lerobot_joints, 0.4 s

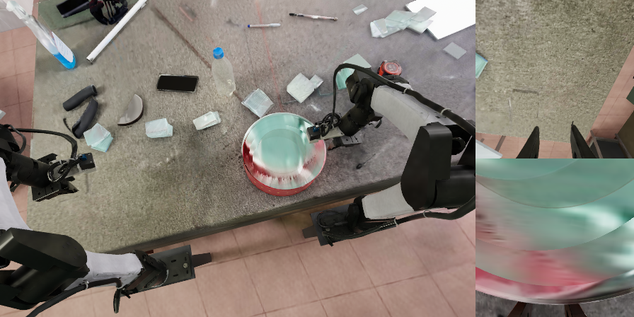R joints -11 90 55 -61 -18 -101, 238 -294 61, -2 32 -95, 100 0 -3, 29. L joints 27 96 91 -86 1 107, 265 434 179, 0 -2 -100, -98 -18 0, 29. Camera -1 -12 776, 35 0 -94, -23 -97 -9
{"right_j1.pos": -11.0, "right_j2.pos": 89.8, "right_j3.pos": 55.2, "right_j4.pos": -60.9, "right_j5.pos": -17.8, "right_j6.pos": -101.2, "right_grip.pos": 32, "left_j1.pos": 27.4, "left_j2.pos": 96.3, "left_j3.pos": 91.1, "left_j4.pos": -85.7, "left_j5.pos": 1.4, "left_j6.pos": 107.3, "left_grip.pos": 31}

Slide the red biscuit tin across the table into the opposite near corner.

{"right_j1.pos": -11.1, "right_j2.pos": 90.6, "right_j3.pos": 55.3, "right_j4.pos": -60.3, "right_j5.pos": -19.4, "right_j6.pos": -100.9, "right_grip.pos": 31, "left_j1.pos": 27.8, "left_j2.pos": 96.2, "left_j3.pos": 91.6, "left_j4.pos": -86.1, "left_j5.pos": 0.4, "left_j6.pos": 107.9, "left_grip.pos": 30}
